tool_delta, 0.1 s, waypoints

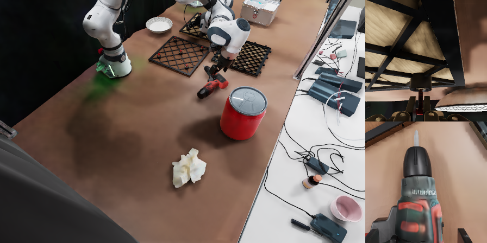R 208 794 880, -14 97 21, 85 1 52, 87. L 46 805 1420, -61 54 58, -69 0 -72, 11. Camera 859, 0 83 56, 100 0 0

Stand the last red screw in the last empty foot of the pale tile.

R500501540499500500501 L501501499501501500492
